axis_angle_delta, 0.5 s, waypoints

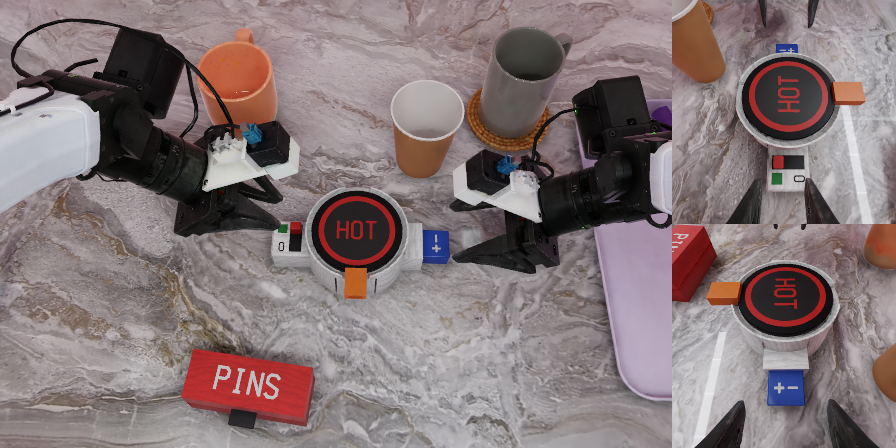R 316 -121 64, 3 81 -59, 100 -3 1, 59. L 328 92 92, -3 -72 -69, -100 3 1, 30. Camera -5 1 723, 45 2 -89, 1 -100 -2

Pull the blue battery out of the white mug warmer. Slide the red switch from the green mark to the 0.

right position: -0.5 0.1 0.0; rotation: 0.18 0.98 0.05 1.4; gripper: 5.8
left position: 0.1 0.0 -0.3; rotation: -0.25 -0.75 0.61 0.3; gripper: 2.9
